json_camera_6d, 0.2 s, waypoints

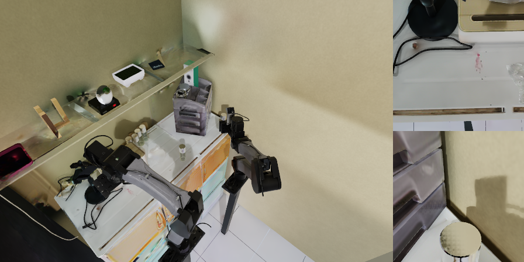R 166 -66 1207, -20 -53 82, 98 -15 14, 64. L -296 178 782, -33 37 87, 67 -56 50, 92. Camera 946, 0 -68 -73
{"right": {"position": [0.166, -0.066, 1.207], "rotation": [-0.048, -0.834, -0.549, 0.979, -0.149, 0.140], "gripper": 0.064}, "left": {"position": [-0.296, 0.178, 0.782], "rotation": [-0.666, -0.743, 0.063, 0.667, -0.556, 0.496], "gripper": 0.092}}

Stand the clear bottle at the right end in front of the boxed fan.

{"right": {"position": [0.164, -0.086, 1.208], "rotation": [-0.017, -0.735, -0.678, 0.979, -0.148, 0.137], "gripper": 0.064}, "left": {"position": [-0.296, 0.178, 0.782], "rotation": [-0.666, -0.744, 0.063, 0.668, -0.555, 0.496], "gripper": 0.092}}
